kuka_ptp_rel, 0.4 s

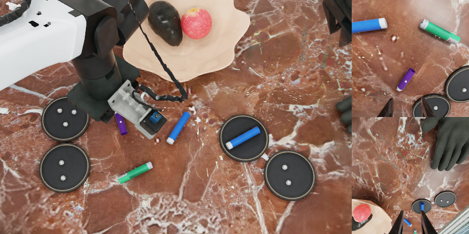R joints 10 108 101 -84 1 75, 345 -240 167, -1 -1 -100, -90 -43 1, 23. L joints -33 107 75 -61 6 95, 262 114 59, -12 -5 -99, -79 60 6, 36. Camera 4 2 718, 35 1 -94, 1 -100 -1

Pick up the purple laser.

R: GRIP(23.7)
L: PTP_REL {A1 0.41, A2 1.37, A3 -2.37, A4 3.36, A5 0.42, A6 1.54}
L: GRIP(36.6)
